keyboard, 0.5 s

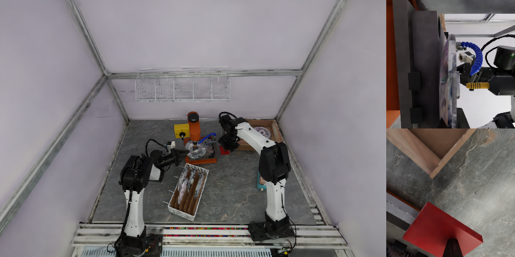R 181 791 524, -6 100 8, 65 10 -75, 0. L -50 784 503, 91 -1 41, -1 -100 -1, 6. Camera 882, -1 75 66, 100 2 0

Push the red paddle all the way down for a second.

R> a1 f8 i1 j1 L> x6
